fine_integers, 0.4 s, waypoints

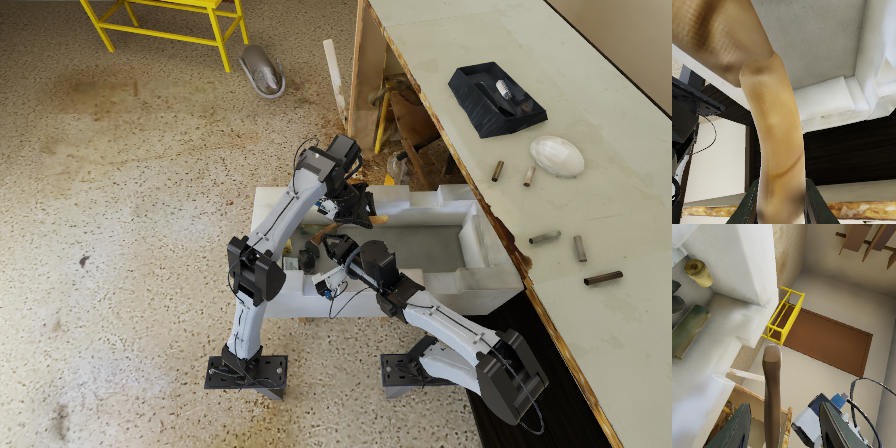R 274 9 395, 71 65 -28, 0 40 91, 49. L 311 -94 438, -14 -62 -78, 94 -33 10, 30. Camera -149 -1 1181, 52 -1 -86, -1 -100 0
27418,850,39531,5429,20345,13266,4887,31113,-9429,43770,21464,14563,-6689,2994

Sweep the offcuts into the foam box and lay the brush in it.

30441,3523,37145,6011,20506,13284,3936,31100,-9445,43788,21461,14555,-6697,1130
